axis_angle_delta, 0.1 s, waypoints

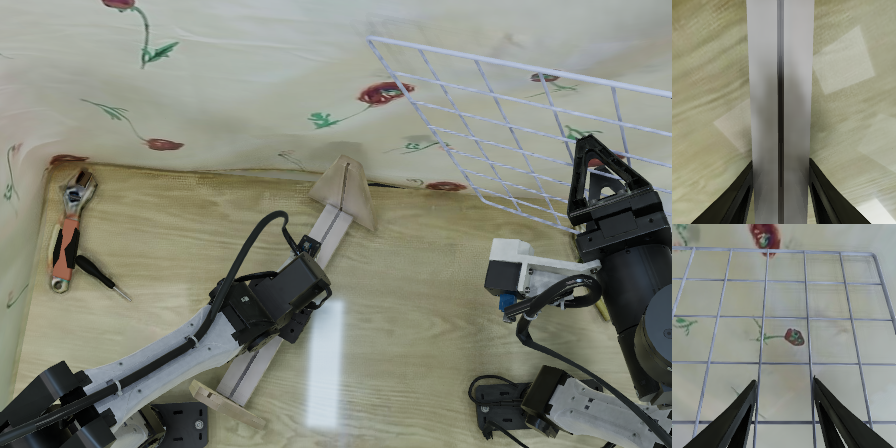R 216 -224 547, 97 8 -23, 16 48 86, 55. L 178 78 52, 21 -14 -97, -54 -84 1, 50. Camera 50 7 1063, 24 -1 -97, -6 -100 0

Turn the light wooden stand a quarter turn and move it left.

right position: 0.4 1.4 -4.7; rotation: 0.84 0.50 0.23 11.8; gripper: 1.4
left position: 0.2 2.4 1.5; rotation: -0.07 -0.29 0.95 15.0; gripper: 0.8
